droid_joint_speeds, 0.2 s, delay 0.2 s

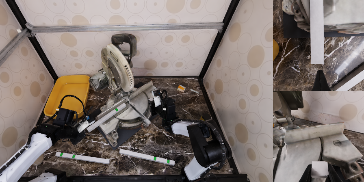R joints 16 92 36 36 -9 -3, 418 -157 132, 85 40 -34, 42 -91 -2, 25. L joints -15 60 41 -45 7 36, 229 221 113, 38 -24 -90, -76 -63 -15, 0. Camera -129 -65 882, 64 0 -77, -1 -100 -1

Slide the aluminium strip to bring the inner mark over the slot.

[-0.26, 0.05, 0.06, -0.02, 0.15, 0.06, 0.80, 0.00, 0.00, 0.00, 0.00, 0.00, 0.00, 1.00]
